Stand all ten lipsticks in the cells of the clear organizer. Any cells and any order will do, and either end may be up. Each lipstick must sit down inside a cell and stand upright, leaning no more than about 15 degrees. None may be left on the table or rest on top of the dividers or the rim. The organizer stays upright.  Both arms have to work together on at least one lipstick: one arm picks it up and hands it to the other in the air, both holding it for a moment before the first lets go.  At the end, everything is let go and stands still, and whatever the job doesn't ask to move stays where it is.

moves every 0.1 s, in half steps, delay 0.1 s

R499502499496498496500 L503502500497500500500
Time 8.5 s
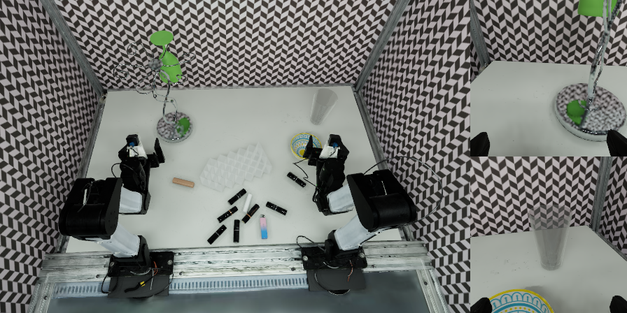C559 R581701391515508599599499485092 L422703389486514598599499514092

R496502499493494493500 L504504498493500499500
R490504490485486484500 L524506498486506498500
R484502482481480477500 L542502499481510496500
R479510461475470468500 L579494495476520497500
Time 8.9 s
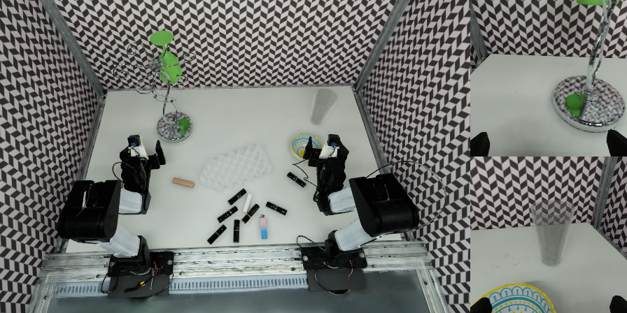C559 R580701390511511599599494489092 L425705388490520597599500511092

R473526444468464461500 L602492491472526495500
R468546426462456459486 L625490475467534497489
R462560418458452458486 L635494462462536500489
R456580418451448459480 L635498443459538506484
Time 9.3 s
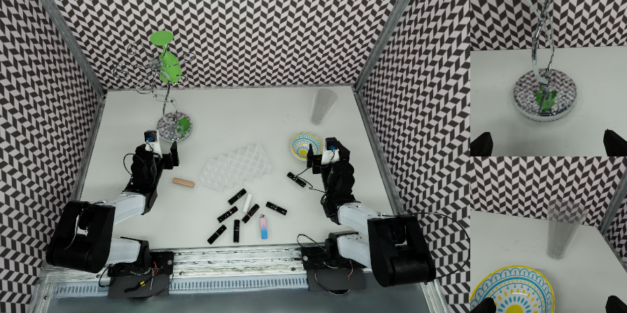C559 R578698381498519598597476507079 L445700385510531595600498490082

R454596421444446464487 L632502432458538510489
R452606422435446470480 L622504417457538514484
R452598422431446477486 L616506408457538517489
R454568429436448484479 L600498402461536518484
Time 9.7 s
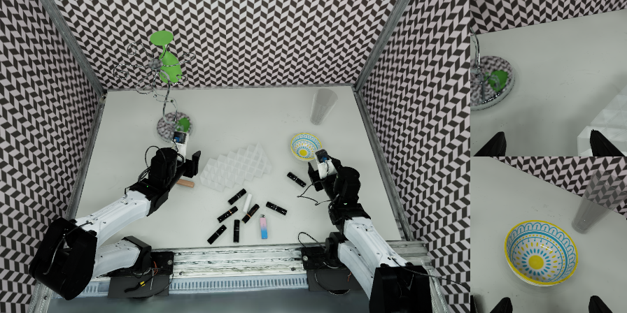C559 R573710371481545587587467536053 L470698373531548582594499465061

R458542433440450491486 L586490397467536521489
R466532443446456496493 L559482402474530519494
R472530451450462497500 L542474408479526516500
R478534465456470500500 L523470426486518512500
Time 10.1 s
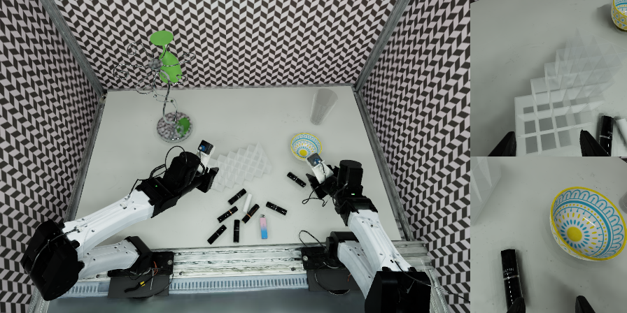C559 R569715364469567568577476559039 L484696357543562566583501445051

R484530479466478501500 L514466439492514509500
R488518489476484502500 L506470459496508504500
R491506497486488503500 L502470474
R492496500494492503500 L497476489
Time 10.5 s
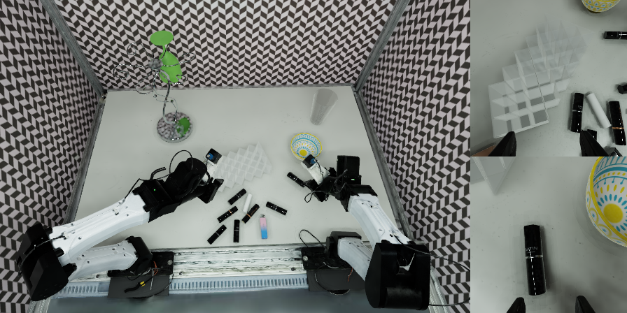C559 R568721362465578552572487568039 L487693349546566559578501437051

R492490503500494503500 L497476497
R492488503502494504500 L497476503
R492486503502496504500 L499474504504498496500
R492486503502496504500 L500472506504498496500
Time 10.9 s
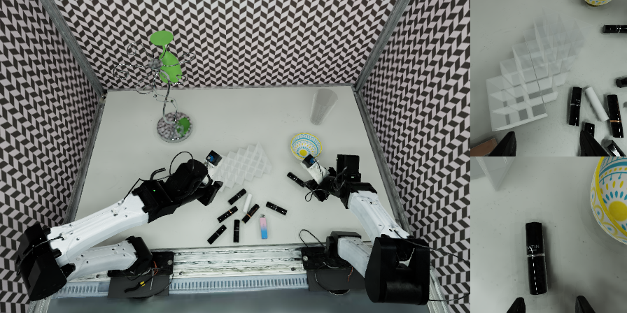C559 R568721362464578551572488569039 L486694348545568558578502438051

R492486503 L500472506504498496500
R492486503 L503472506504498496500
R492486503 L503472506505498494500
R494488503 L503472506505498494500
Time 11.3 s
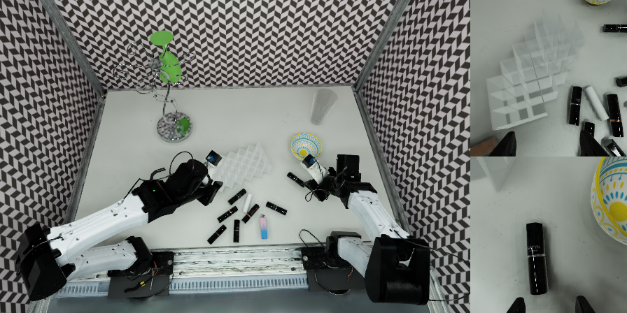C559 R568721362464578551572488569039 L486694348545568558578502438051

R494490503 L502472507505498494500
R494490503 L502472507505498494500
R494490503 L503472506505498494500
R494490503 L503472506505498494500
R494490503 L503472506505498494500
R494490503 L503472506505498494500
R494490503 L502472507505498494500
R494490503 L502472507505498494500
R496492502 L503472506505498494500
R497494500 L503472506505498494500
L503474506505498494500
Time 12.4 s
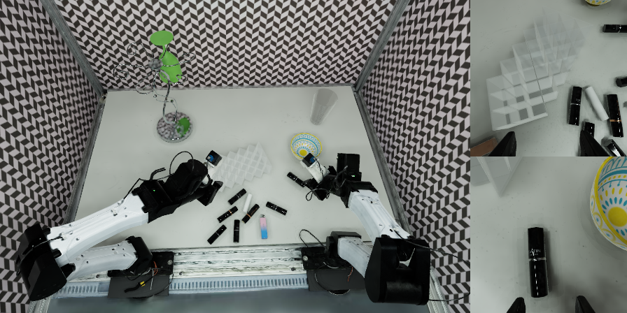C559 R567720362462577551571489570039 L486694348545568558578502438051

L503472506505498494500
L502472507505498494500
L502472507505498494500
L503472506505498494500
L503474506505498494500
R496504502499498499500 L503474506505498494500
R493506502496496499500 L502472507505498494500
R489516503490494499500 L502472507505498494500
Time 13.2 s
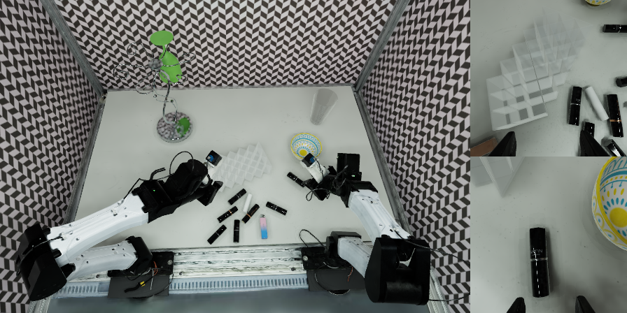C559 R567720362462578550571489570039 L486694348545568558578502438051

R486526503484492499500 L503474506505498494500
R483538503480490498500 L503472506505498494500
R483540503477490498500 L503474506505498494500
R484540502479492499500 L502472507505498494500
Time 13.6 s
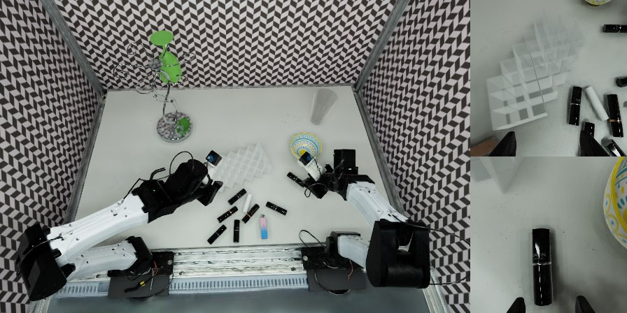C559 R565724363460582541568496573039 L486694348545568558578502438051

R487540502480494498500 L503472506505498494500
R491538497482496499500 L503472506505498494500
R493536496483496498500 L503472506505498494500
R500528497487498499500 L502472507505498494500
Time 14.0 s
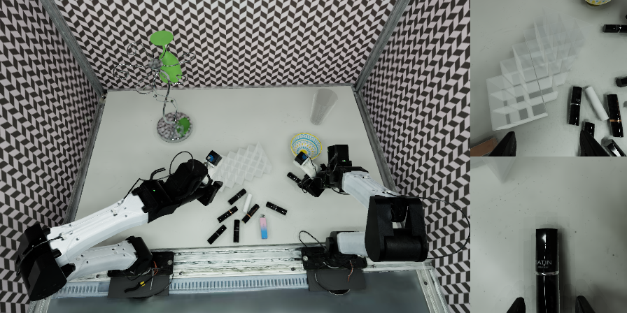C559 R564730363460586531566504575039 L486694348545568558578502438051

R504522498490500499500 L502472507505498494500
R503516497493500499500 L502476504504498496500
R501512496 L502480504
R500510494 L502480504
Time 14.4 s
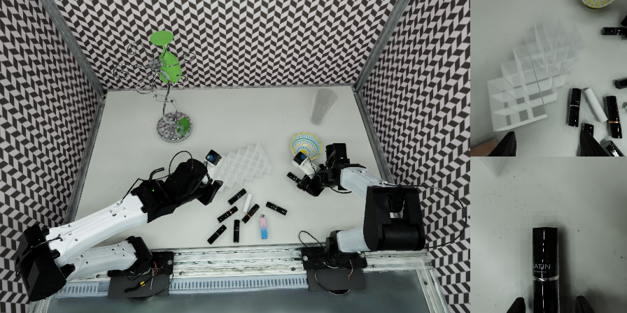C559 R564731364460587529566506575039 L486692348546567558578501438051

R498510493 L500482506
R498510493 L502482504
R498510493 L502484504
R500510494 L502484504
R500510494 L500484506
R500510494 L500484506
R500508494 L502484504
R501508496 L502484504
R501508496 L502484504
R501508496 L500484506
R500508494 L502484504
R500508494 L502484504
R501508496 L502484504
R501506496 L500484506
R501506496 L502484504
R501506496 L500486503
R501506496 L500488503
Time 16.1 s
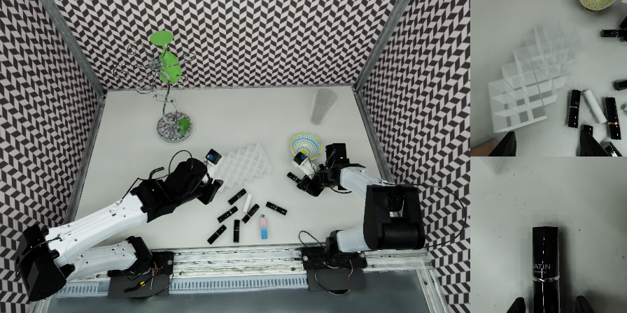C559 R564732364460587528566506575039 L487692348546567559578501438051

R501506496 L499488504
R500506497 L499488504
R500506497 L500488503
R500504497 L500490503
L500490503
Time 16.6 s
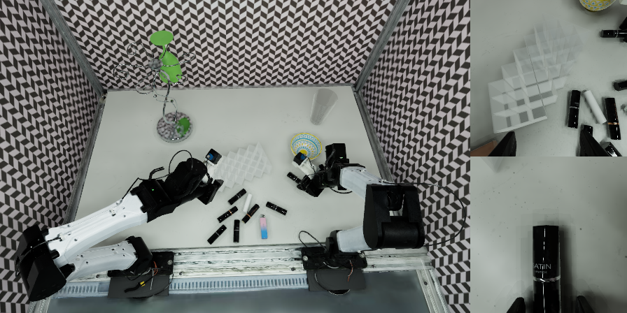C559 R564732363460587528566507575039 L487691348546567559578501438051

L500490503
L500490503
L497490503
L497490503
R500506497 L503482506504496490500
R501508496497500500500 L507474507505494483500
R501508496 L520456513504490463500
R500508494 L535444522505486445500
R501506496497500500470 L549446530499484425500
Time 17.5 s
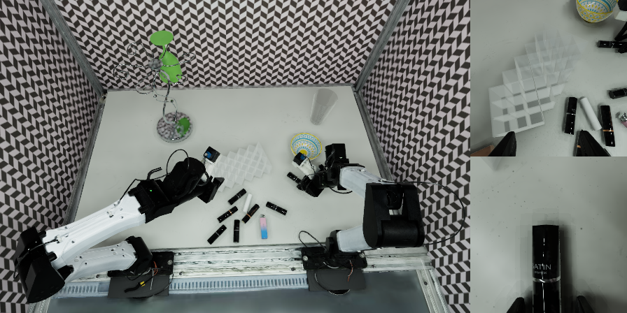C559 R564733363460587527566507575039 L489686349551559562580493441051

R501506496497500500470 L558452538493482411500
R501504496497500500484 L559468542484484406500
R501504496497500500491 L559476542480488404500
R500504494497500500491 L549486538479492412500
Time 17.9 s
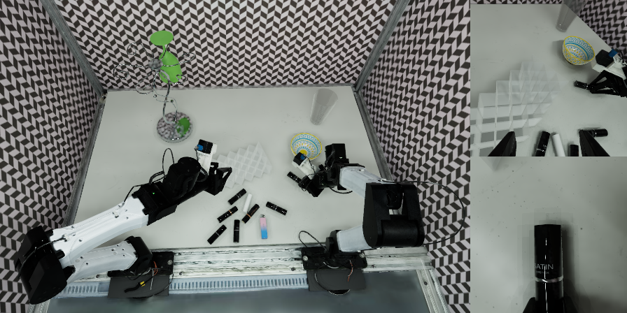C559 R564733363460587527566507575019 L495685355563542565577459452051

R501504496497500500491 L542486531480496419500
R500496497503502500490 L536482526484498430500
R500488500507504501490 L530480523485500440500
R495464506520506505490 L529484527490500455500
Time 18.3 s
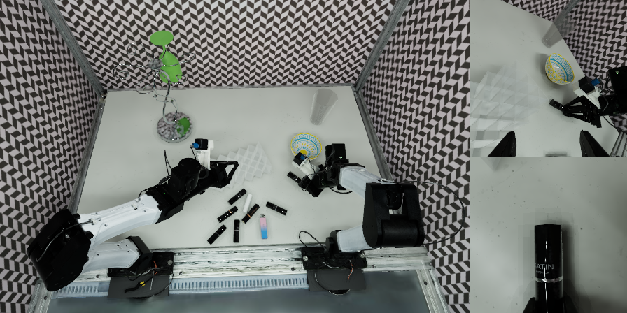C559 R564733363460587527566507575019 L500688360571529564562431462051

R491442513533510506490 L528492532490500469500
R468408519550508514490 L526494527494500480500
R450388521562506522490 L522486523498502484500
R428386518558502529490 L516472518504502487500
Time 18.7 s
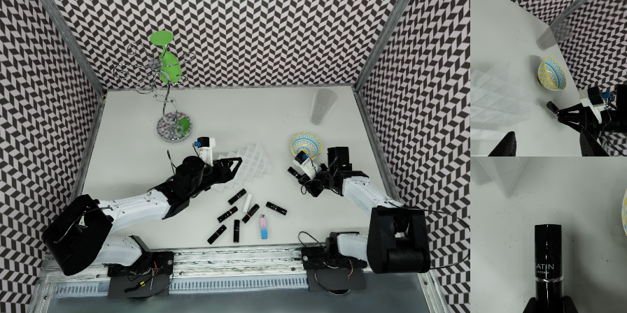C559 R560721364457577546568494573019 L503690364572527564556424468051

R416390514551496537490 L510472512505502489500
R403406522534492537490 L507480507504502493500
R399418526521488536490 L506484505504502493500
R391430535510486534490 L506486505504502496500
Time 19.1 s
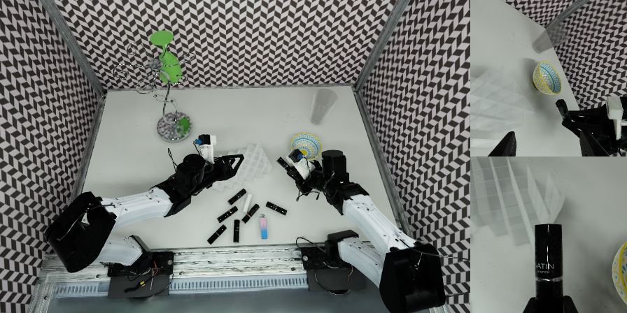C559 R546709365443560556564490576019 L504689365573524564554422468051

R384430545504486531490 L506486505504502496500
R385420543508486532490 L506488505504502496500
R392420533510486531490 L506488505504502496500
R416424517512490528490 L506488505504502496500
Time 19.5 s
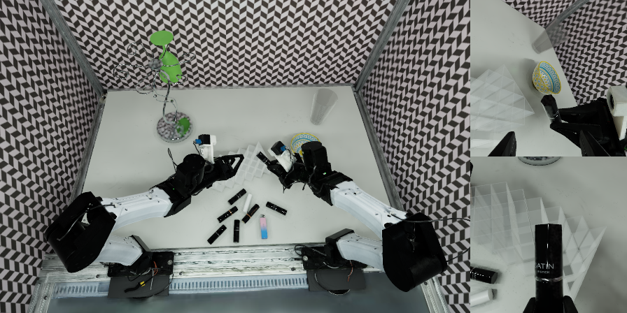C559 R529705369432555548557499582019 L504688365573524564554422468051

R432430508512490525490 L506488505504502496500
R453438506513494521490 L504488504504502496500
R466446507512496517490 L504490504
R478454509512498514490 L503490503
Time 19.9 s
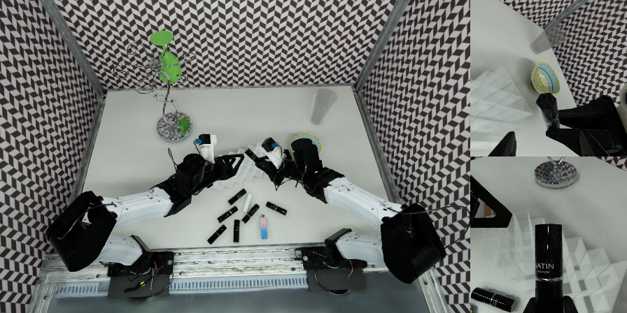C559 R521700368426550545553502585019 L504688365573523564553422467051

R483458512510500512490 L503492503
R488462513510500510490 L501494501
R489464512510500510490 L501494501
R489464512510500510490 L501496501
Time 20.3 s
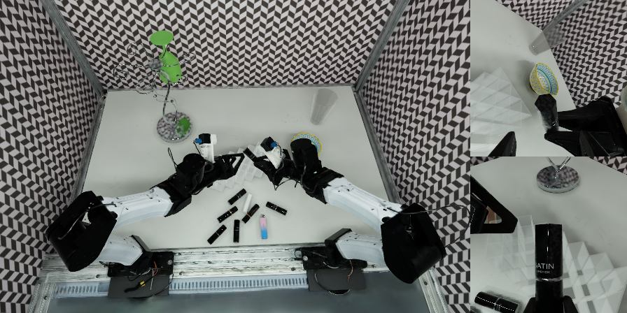C559 R520700368426549546553502585019 L504687365574522564553422467051

R489464512510498510490 L501496501
R489464512510498510490 L501496501
R488464510510498510490 L501496501
R489464512512500508490 L501496501
R489466512510500507490
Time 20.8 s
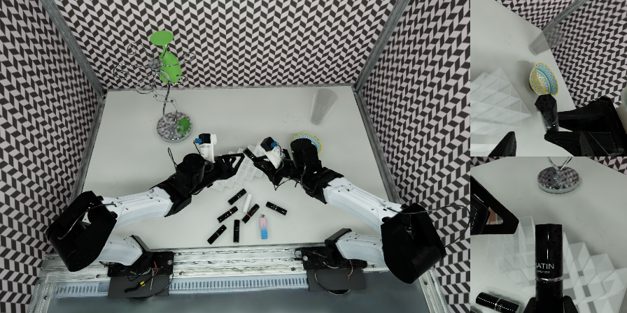C559 R520699368425549545553503585019 L505687365574522564553422466051

R489466512510500507490
R491466513510500507490
R491466513510500507490
R492466512510500507490
R492468512510500507490
R492468512510500507490
R492468512510500507490
R492468512510500507490
R492468512510500507490
R492470512510500507490
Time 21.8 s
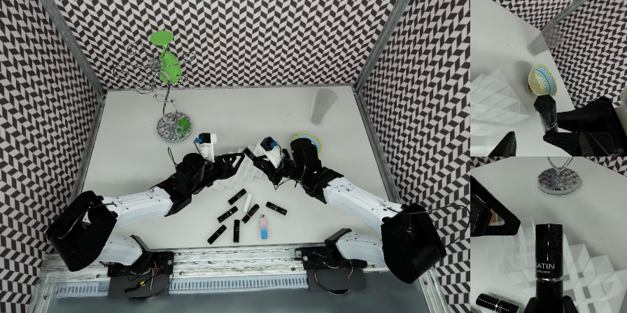C559 R520698368425547546553502585019 L505687365574522564552422466051

R495476509507500507490
R496484504
R499490501
R499492501
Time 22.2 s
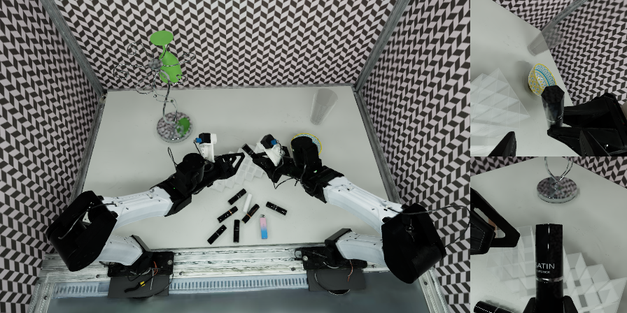C559 R519696369424545547553501585019 L505687365574522564552422466051

R499492501
R500496500 L502498504
R500500500500500500490 L506498508499498499500
L510496515497498497500
L515496522494498495500
L518496525494498495500
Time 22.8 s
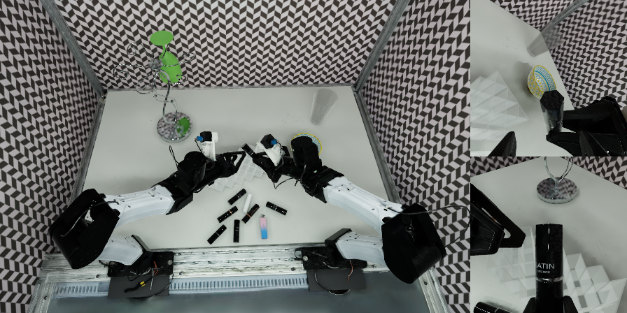C559 R519696369424545547553501585019 L506686367574521564552421467051

L522496526494498495500
L526500519494500497500
L530502512
L523506505
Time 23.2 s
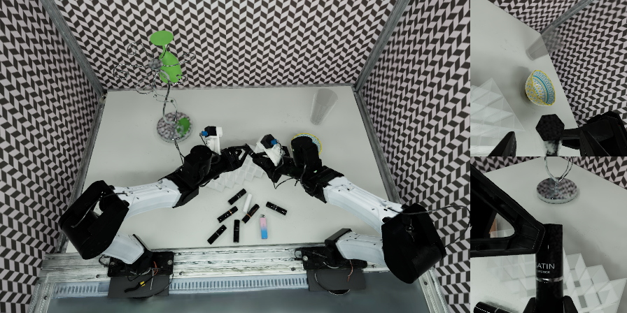C559 R519696369424545547553501585019 L510686372574521564551420468051

L516508504
L510506498
L508502497
L504500498
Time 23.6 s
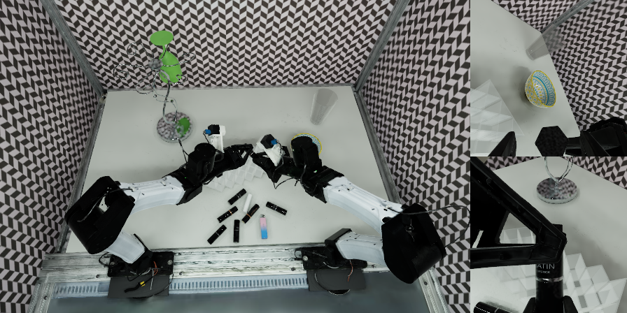C559 R519696369424545547553501585019 L511687373574522564551420469051

L500500500
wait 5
L501500499499500499460
L501502499499500499460
L500502500500500500479
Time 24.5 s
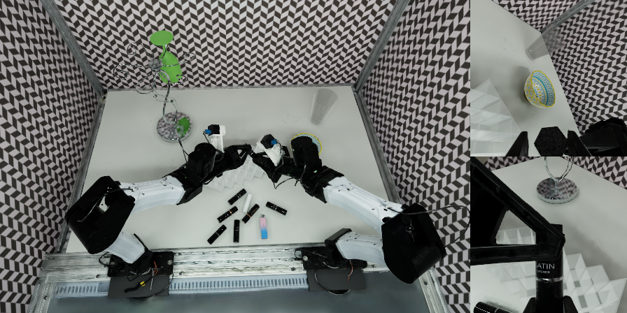C559 R519696369424545547553501585019 L511687373574522564550419470020

L500502500500500503491
L500502500500500503491
L500502500500500503491
hold
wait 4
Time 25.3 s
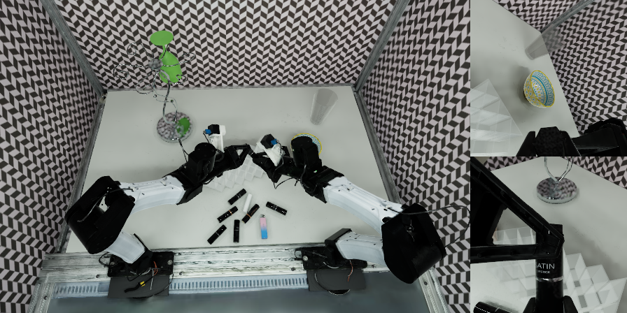C559 R519696369424545547553501585019 L511687373574523564551419470020

hold
R500500500500500500524
R500500500500500500524
R500500500500500500517
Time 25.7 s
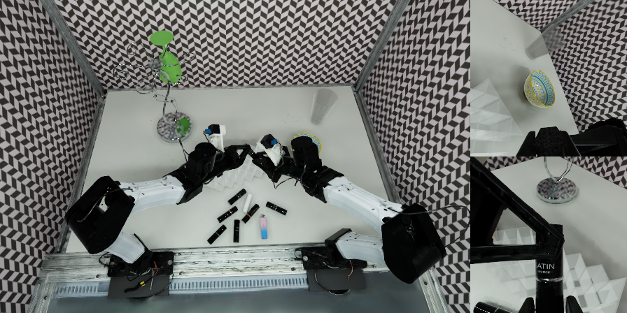C559 R519696369424545547553501585041 L511687373574523563551420470020

hold
hold
hold
R508502494500502497500 L493496504503498500490
R517506488 L485496510504496501490
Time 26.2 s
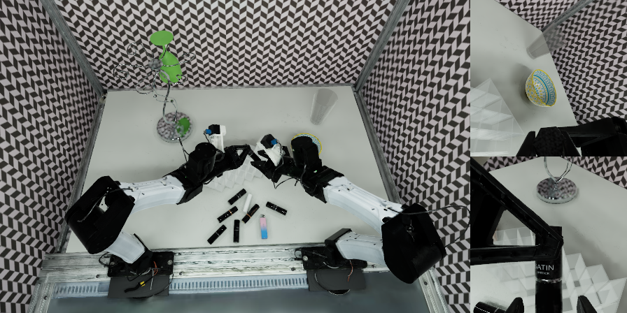C559 R519696369424545547553501585042 L511687373574523563552420470020

R543520469497508489500 L465494517516492509490
R565540451491514480500 L446490523525490515490
R581566425485516467500 L438490508538492527490
R586584414482516455500 L439486489546496535490
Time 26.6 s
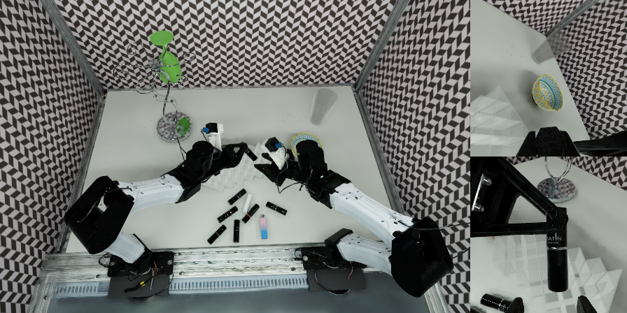C559 R525695363427546550556499583042 L506688376570524567558426465020

R590606404474512443500 L451486459558506546490
R593626395468508435500 L458490442566512556490
R596638398462504429500 L457496435568514559490
R597640402461502428500 L455500434567516560490
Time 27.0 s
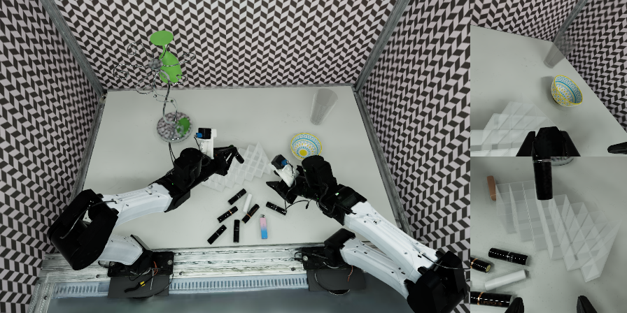C559 R534704350440565547557494582042 L499686368569521570570455445020

R584624419462498432500 L454504449561510555490
R570608434463496438500 L455508463554504548490
R554588454467494447500 L463532484538498541490
R540570472472494457500 L467546497525494535490
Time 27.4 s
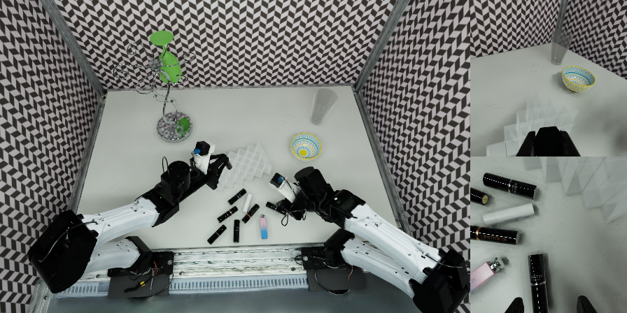C559 R543718339460586531553494584042 L493687362568518571574489433020

R526542486482496469500 L476544505514494524490
R515520495491496480500 L482536508508494515490
R511510497497496486500 L487524505503496508490
R513508495498498490500 L489514503503496503490
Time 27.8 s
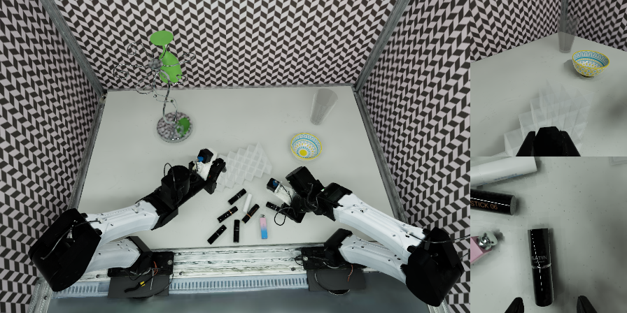C559 R544723338469592523552496585042 L491692362565522573574500433020

R514508494498498490500 L489508500
R514508494498498490500 L489508500
R514508494498498490500 L489510500
R514508494500498492500 L489510500
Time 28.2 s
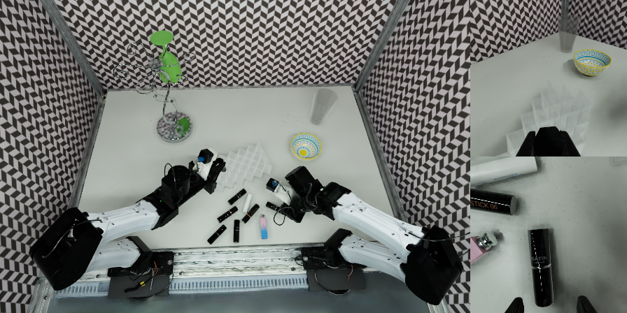C559 R544723338469592523551496586042 L491692363565521573575501433020

R514508494500498492500 L490510499
R514508494500498492500 L490512499
R514508494500498492500 L490512499
R514508494500498492500 L490510499
R512508493498498493500 L490512499
R508508494498498493500 L490512499
R507506496 L490512499
R504504496 L490512499
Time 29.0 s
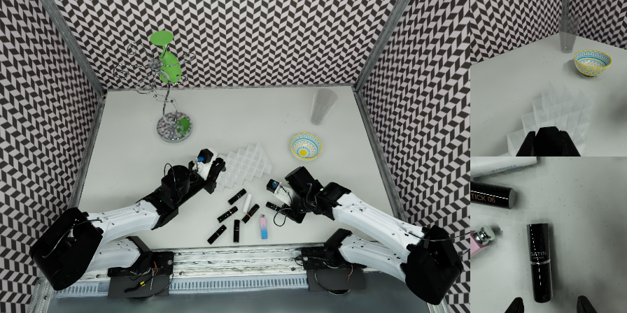C559 R545723338471593523550494586042 L491692363565521573575501433020

R504504498 L490512499
R503504497 L492510500
R503504497 L494504500
R503504497
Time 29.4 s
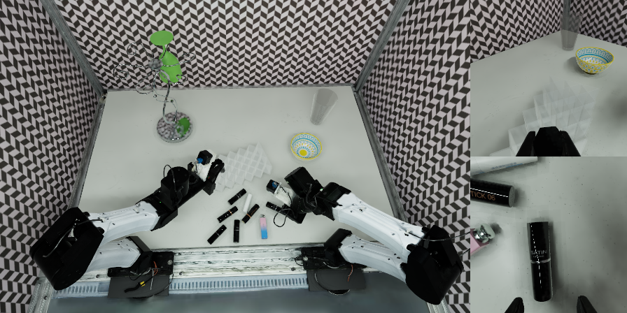C559 R546723338472593523550494586042 L490694362564522574575501434020

R503504497
R503504497
R503504497
R501504499
R501504499
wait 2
L503504500497500500490
R500502500499500501500 L504510498496502502490
L504510498
L506514500497502503490
R500504500499500499500 L506518500496502504490
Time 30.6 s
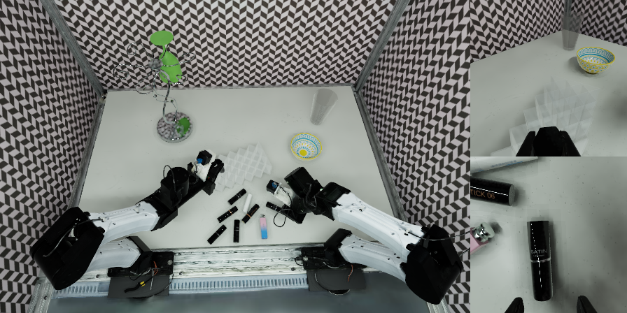C559 R546723337472593522550494586042 L490694362564522574575502434020

R500506500496500499500 L507520501497502506490
R499508499 L507518501497502506490
R497506500496500496500 L507518501499502507490
R496504502 L507516501499504507490
